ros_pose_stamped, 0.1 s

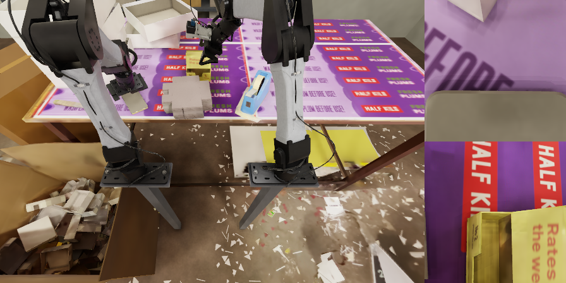R 472 35 145, 24 60 -76, 95 1 30, 91. L 374 346 25, 43 29 -86, 57 -82 1, 91. Camera -244 -1 557, 57 -1 -82, 0 -100 1
right_pose: {position: {x: 0.4722, y: 0.0346, z: 0.1455}, orientation: {x: -0.625, y: -0.700, z: -0.324, w: 0.119}}
right_gripper: {position: 0.0915}
left_pose: {position: {x: 0.3738, y: 0.3458, z: 0.0247}, orientation: {x: -0.920, y: -0.288, z: -0.255, w: 0.077}}
left_gripper: {position: 0.0914}

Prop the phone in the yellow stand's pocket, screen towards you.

right_pose: {position: {x: 0.4441, y: 0.0324, z: 0.1579}, orientation: {x: -0.579, y: -0.697, z: -0.393, w: 0.158}}
right_gripper: {position: 0.0922}
left_pose: {position: {x: 0.3723, y: 0.3448, z: 0.0142}, orientation: {x: -0.926, y: -0.279, z: -0.243, w: 0.075}}
left_gripper: {position: 0.0921}
